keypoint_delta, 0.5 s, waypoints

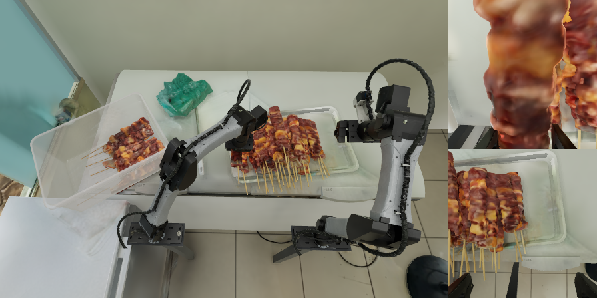R 395 667 412, 2 88 47, 100 -2 0, 93. L 39 868 467, -6 99 13, 100 6 -4, 48. Camera 973, -1 88 47, 100 2 0

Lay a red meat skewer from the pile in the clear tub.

L496466494509496505518503507
